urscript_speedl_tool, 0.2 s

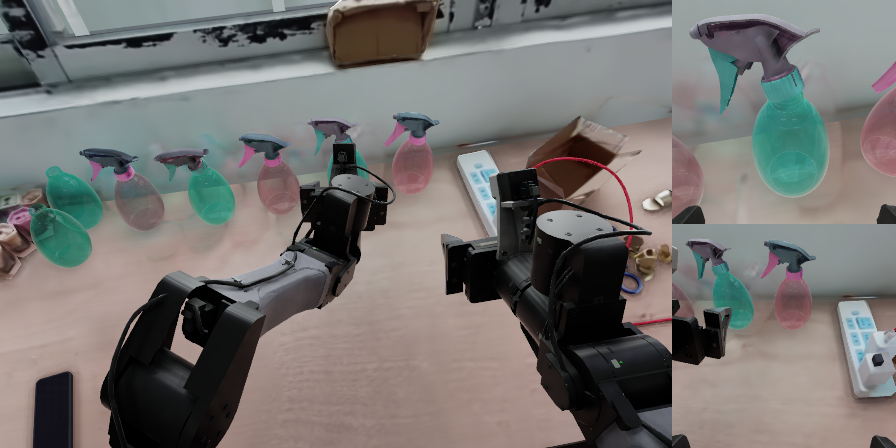R 166 470 337, -14 44 89, 99 1 16, 91. L -6 586 531, 4 32 95, 100 1 -4, 91. Camera 713, -3 79 61, 100 4 0

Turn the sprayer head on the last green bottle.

speedl(in_tool([0.000, 0.000, 0.000, 0.00, 0.00, 0.00]), a=5) # right
rq_move(0) # right
speedl(in_tool([0.002, -0.006, 0.016, -0.13, -0.04, 0.04]), a=5) # left
rq_move(112) # left
